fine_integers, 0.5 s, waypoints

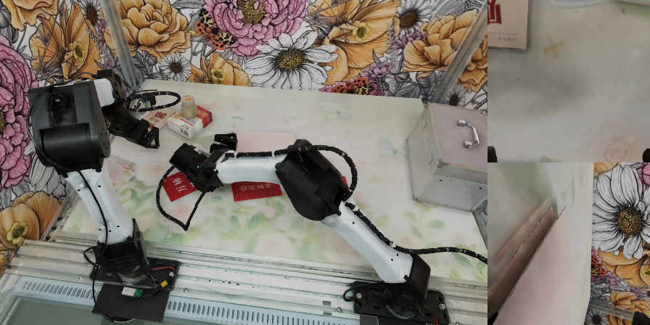R 368 124 62, 92 -25 -31, 30 -9 95, 95. L 367 396 77, 33 -11 -94, -34 -94 0, 94. Camera -246 20 723, 65 7 -76, 11 -99 0
36815,12425,6172,15832,12074,8760,9478,36681,39623,7687,29926,-5210,5379,9419

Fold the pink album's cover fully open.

36831,12641,8363,16038,11812,9145,9534,36675,39616,7665,29922,-5205,5374,9539
